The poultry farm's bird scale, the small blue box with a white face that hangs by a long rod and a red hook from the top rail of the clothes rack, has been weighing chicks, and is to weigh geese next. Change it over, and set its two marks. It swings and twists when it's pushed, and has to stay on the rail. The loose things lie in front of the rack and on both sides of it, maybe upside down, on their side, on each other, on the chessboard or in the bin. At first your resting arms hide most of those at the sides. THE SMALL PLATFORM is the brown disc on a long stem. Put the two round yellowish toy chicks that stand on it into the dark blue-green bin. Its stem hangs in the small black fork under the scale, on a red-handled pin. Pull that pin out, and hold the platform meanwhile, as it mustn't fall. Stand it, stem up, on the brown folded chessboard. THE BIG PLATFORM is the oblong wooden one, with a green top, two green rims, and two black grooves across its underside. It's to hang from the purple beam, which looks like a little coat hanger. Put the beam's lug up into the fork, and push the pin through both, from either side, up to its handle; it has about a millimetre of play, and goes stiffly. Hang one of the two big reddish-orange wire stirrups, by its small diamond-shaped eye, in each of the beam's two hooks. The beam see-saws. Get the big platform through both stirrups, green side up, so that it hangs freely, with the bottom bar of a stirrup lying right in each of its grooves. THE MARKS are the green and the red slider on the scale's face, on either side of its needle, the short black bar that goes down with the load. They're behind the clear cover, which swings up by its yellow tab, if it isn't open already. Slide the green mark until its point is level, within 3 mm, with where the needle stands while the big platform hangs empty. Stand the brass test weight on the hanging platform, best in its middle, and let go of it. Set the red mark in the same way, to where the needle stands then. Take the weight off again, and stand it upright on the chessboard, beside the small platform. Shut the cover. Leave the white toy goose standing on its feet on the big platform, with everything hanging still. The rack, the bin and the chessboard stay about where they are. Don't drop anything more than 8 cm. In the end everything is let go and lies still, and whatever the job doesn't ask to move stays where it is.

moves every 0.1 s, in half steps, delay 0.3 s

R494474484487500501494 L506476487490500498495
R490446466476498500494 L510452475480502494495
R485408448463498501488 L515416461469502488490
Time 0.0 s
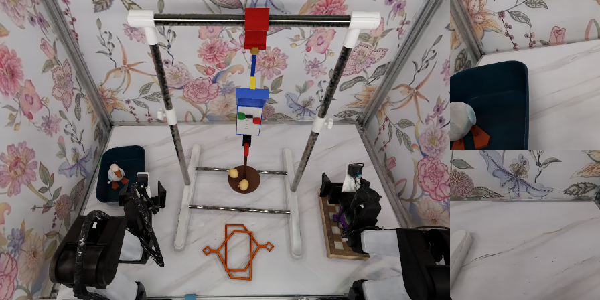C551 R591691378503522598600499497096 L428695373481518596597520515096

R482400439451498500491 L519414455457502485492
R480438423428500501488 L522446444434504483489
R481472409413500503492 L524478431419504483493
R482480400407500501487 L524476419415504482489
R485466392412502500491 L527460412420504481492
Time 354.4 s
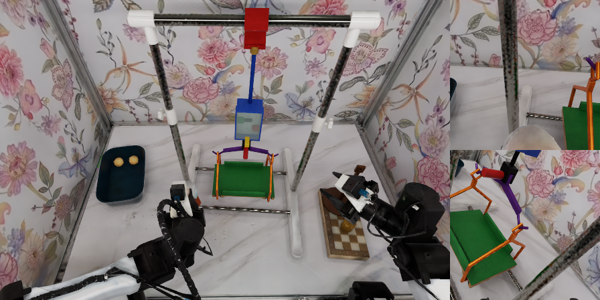C551 R561646341438522575562455564050 L472664346496515599600495505021

R490536459470476533500 L566478482506502495490
R490540459468476536500 L568478489508502496490
R493546458465476539500 L569478495508502496490
R490546459469476537500 L572480501508502496490
R490540459473478535500 L574478505509502494490
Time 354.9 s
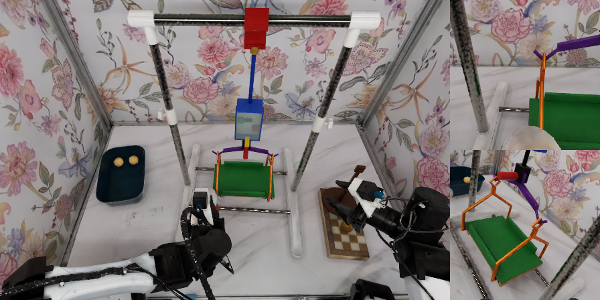C551 R563650337429520568563474573050 L486664341503516599600496497021

R485530465482480526500 L554474506510500492490
R485520473488484521500 L549474507511500495490
R484514477493488514500 L545474509511500495490
R487512481494492513500 L549476510509500497490
R490514483493494510500 L540478509508500496490
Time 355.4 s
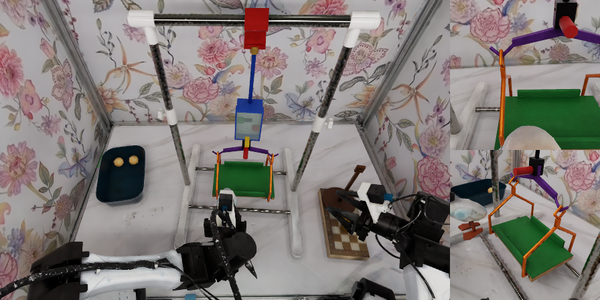C551 R564655333422518560560494580050 L499665341507515599600499493021

R490514486493494510500 L536476508508500496490
R494508488494496508500 L531478507508500496490
R496506492497496505500 L530480509508500496490
R498502496 L529482508507500497490
L529480508507500497490
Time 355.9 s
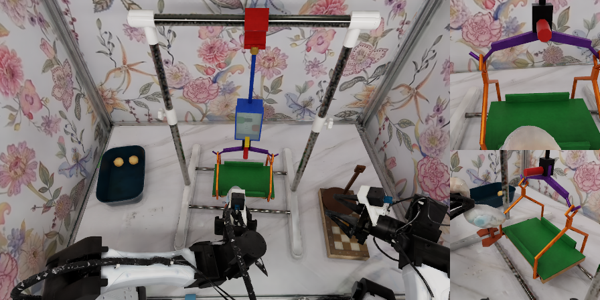C551 R563656331419516557557499582050 L505665342508514599600501492021

L529480508505500496490
L526482508505500496490
L520482506506500495490
L517484504506500495490
L515482503506500495490
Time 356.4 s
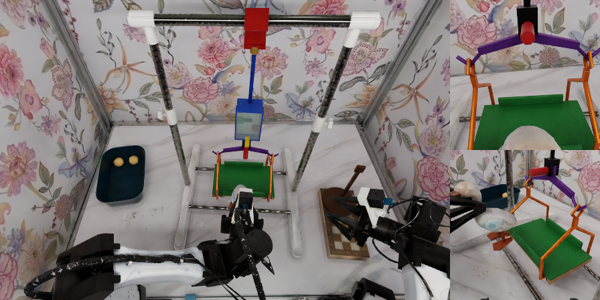C551 R562657330418515555556500583050 L509665343508513599600503491021

L512484504503500495490
L510486502
L510486502
L509488501
L506490502
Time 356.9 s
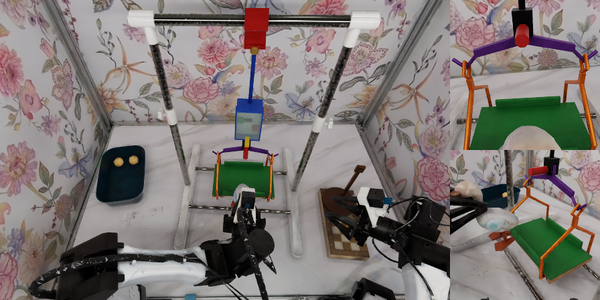C551 R562657331418515555556501583050 L510665343509512599600503491021

L502494501
L500496500
hold
hold
hold
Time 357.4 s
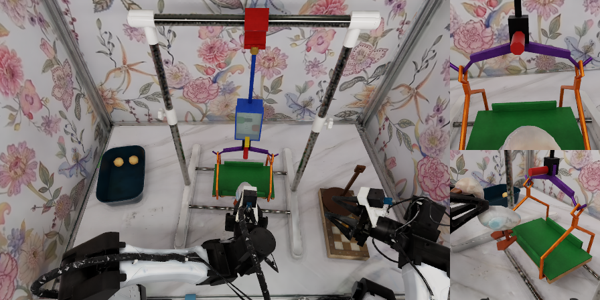C551 R562657331418515555556501583050 L512663344509511599600501491021

L499508516499496502490
L498516530495494504490
L500518546495494504490
L498516555495494504490
L501514554
L506508551
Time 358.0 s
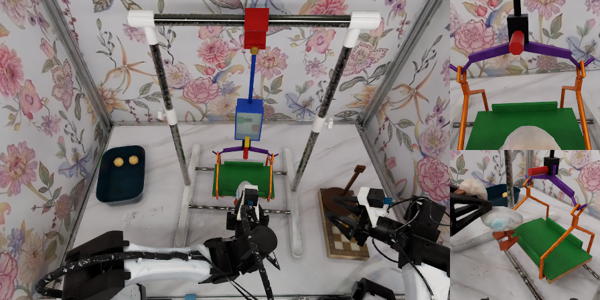C551 R562657331418515555556501583050 L512664345508511599600502492021

L508504547
L510500548500506497490
L511500547500506497490
L511502544500506497490
L512502542500506497490
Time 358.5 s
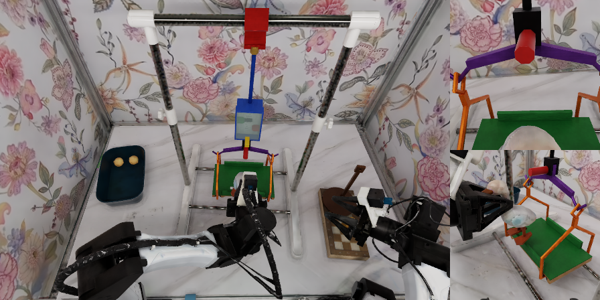C551 R562657331418515555556501583050 L511667356503513599600504497021

L510500541500506497490
L508498530500506497490
L507498517500506497490
L508498506500506497490
L508498503
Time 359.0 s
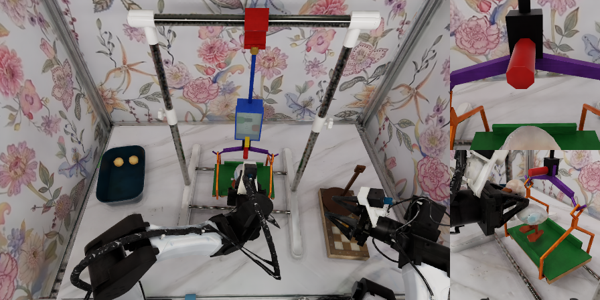C551 R562657331418515555556501583050 L512667364503514599600504497021

L507498505
L505498503
L503508509498502499490
L501520516496502499490
L501528523493500500490
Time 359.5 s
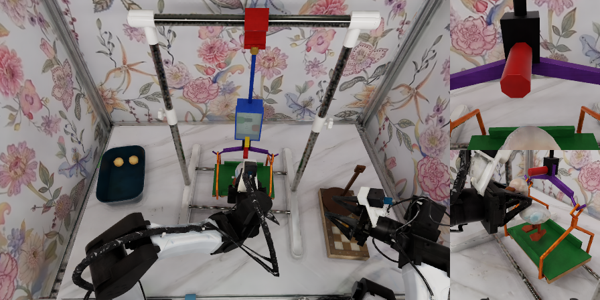C551 R562657331418515555556500583050 L512667366505514599600503495021

L502528526491500499490
L502522526491500499490
L502522526491502499490
L501522527488502499490
L502524526487500501490
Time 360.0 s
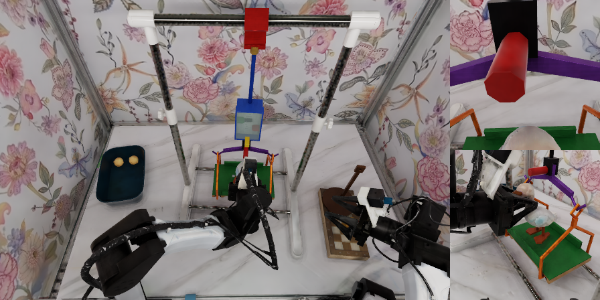C551 R562657331418515555556500583050 L513670370505516599600503494021

L500520517490500500490
L500518507492500501490
L497518500494500501490
L496516499
L496512499
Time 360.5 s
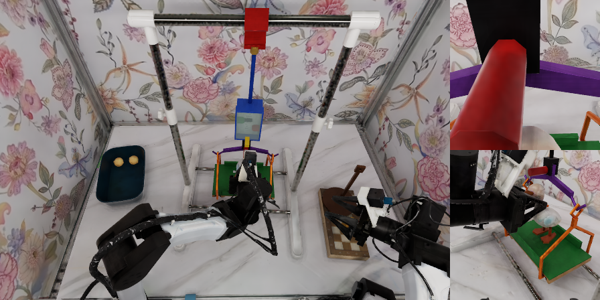C551 R562657331418515555556500583050 L514672375505520598600502494021

L496518499
L496524499
L496526499
L494526498
L494526498
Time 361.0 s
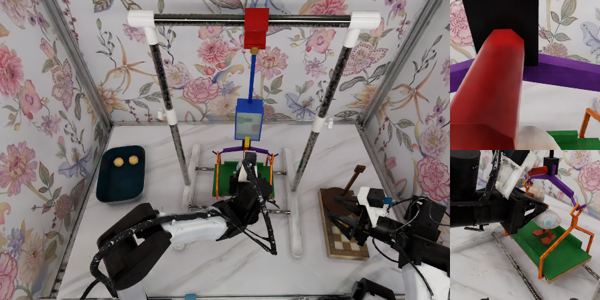C551 R562657331418515555556500583050 L514673375506521598600502494021

L492526497
L492524497
L492518497
L494512498
L494512498
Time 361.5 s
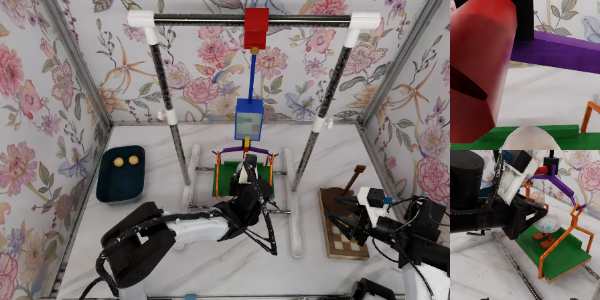C551 R562657331418515555556500583050 L514676375505522597600503494021

L492512497
L493512495
L495512497
L497508498
L497506498
